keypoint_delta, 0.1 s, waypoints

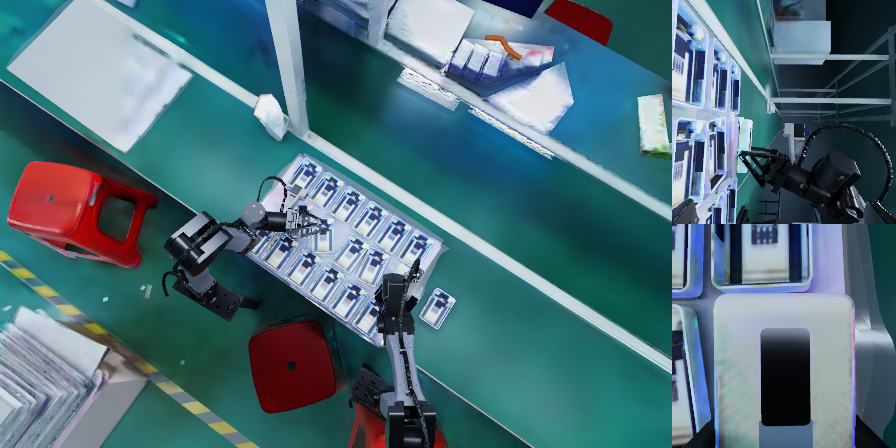R 187 1272 95, 21 88 42, 82 7 -57, 67. L -43 1193 270, 100 1 -8, 1 -100 1, 93. Camera 1317, 0 97 22, 100 0 0

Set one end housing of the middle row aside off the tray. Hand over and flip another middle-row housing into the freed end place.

R502510504510509483500499489 L500499500501497500500506500
